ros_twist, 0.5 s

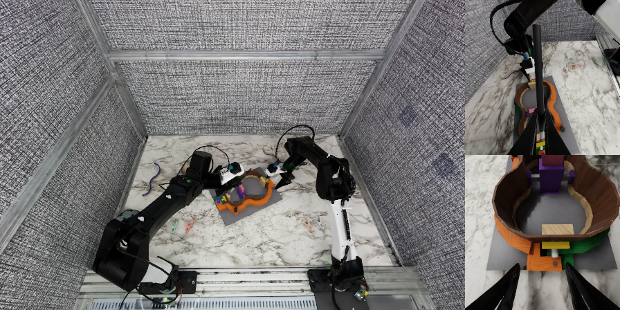R 410 -127 32, -28 59 -75, 91 42 -1, 65. L 302 50 204, 28 -83 -48, -96 -23 -15, 9. Camera -127 75 880, 64 -1 -77, -1 -100 0

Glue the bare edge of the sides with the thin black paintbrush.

right_twist: {linear: {x: 0.001, y: 0.000, z: 0.000}, angular: {x: 0.00, y: 0.00, z: 0.00}}
right_gripper: {position: 0.005}
left_twist: {linear: {x: 0.000, y: 0.000, z: -0.001}, angular: {x: 0.00, y: 0.01, z: 0.00}}
left_gripper: {position: 0.000}
